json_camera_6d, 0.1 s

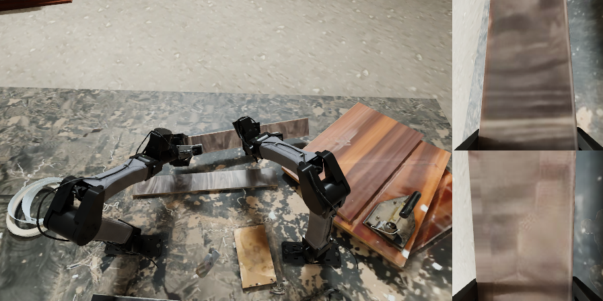R 114 -60 969, 16 -24 96, 12 97 22, 79. L -155 -15 933, 44 -24 87, 14 97 19, 79. Camera 897, 0 -51 -86
{"right": {"position": [0.114, -0.060, 0.969], "rotation": [0.979, -0.079, -0.186, 0.120, 0.967, 0.224], "gripper": 0.079}, "left": {"position": [-0.155, -0.015, 0.933], "rotation": [0.886, -0.040, -0.462, 0.144, 0.971, 0.191], "gripper": 0.079}}

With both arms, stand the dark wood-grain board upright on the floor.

{"right": {"position": [0.077, -0.100, 0.953], "rotation": [0.990, 0.004, -0.139, 0.060, 0.890, 0.452], "gripper": 0.055}, "left": {"position": [-0.177, -0.046, 0.911], "rotation": [0.884, 0.093, -0.458, 0.119, 0.903, 0.413], "gripper": 0.056}}
